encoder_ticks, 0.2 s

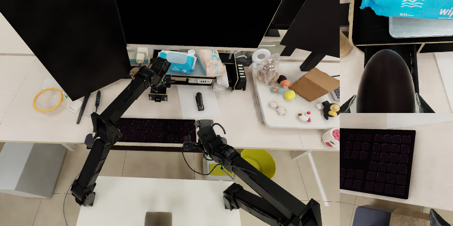R joints 36 57 36 -30 10 28, 241 -160 184, 59 24 -77, 14 -97 -19, 88. L joints -33 140 146 -61 -20 -26, 527 23 236, 61 -1 -79, -3 -100 -1, 58. Camera -89 -45 980, 50 1 -86, 2 -100 0
2459,2691,2452,1712,2163,2371,88,1675,3642,3714,1353,1820,1756,58

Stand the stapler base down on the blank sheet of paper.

2459,2692,2453,1711,2169,2374,89,1675,3642,3714,1353,1820,1756,35
